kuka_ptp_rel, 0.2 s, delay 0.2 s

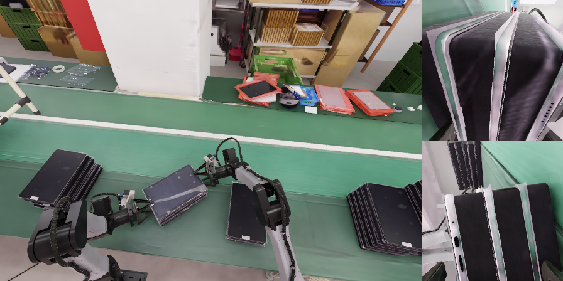R joints 25 146 110 -19 -73 37, 426 65 75, -25 94 -24, 4 -24 -97, 91. L joints 25 96 16 27 76 -39, 266 253 62, 54 -82 -20, 13 -15 98, 75. Camera -42 -14 890, 66 4 -75, 10 -99 3

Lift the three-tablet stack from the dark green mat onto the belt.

R: PTP_REL {A1 0.12, A2 -0.64, A3 0.35, A4 -0.66, A5 -0.41, A6 -0.19}
R: GRIP(90.1)
L: PTP_REL {A1 -0.01, A2 -1.64, A3 0.05, A4 -0.85, A5 -0.11, A6 -0.52}
L: GRIP(72.7)
